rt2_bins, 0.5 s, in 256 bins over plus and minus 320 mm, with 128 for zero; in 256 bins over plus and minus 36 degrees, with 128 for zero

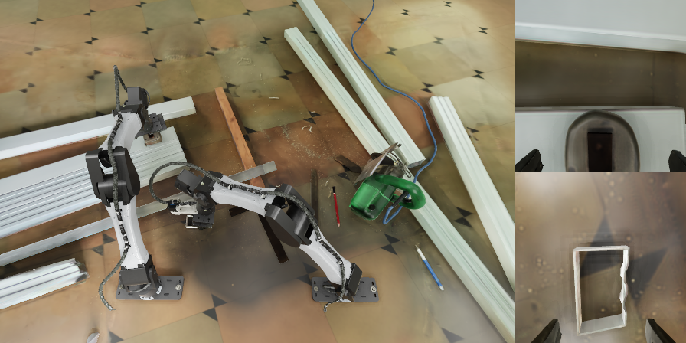R 219 159 38, -1 26 -97, 100 0 -1, 67. L 557 393 100, 48 20 -86, 40 -92 1, 92. Camera -156 -33 932, 53 1 -85, 1 -100 0

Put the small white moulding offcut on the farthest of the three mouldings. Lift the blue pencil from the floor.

0 124 86 141 128 129 91 80 94 106 131 129 115 115 0
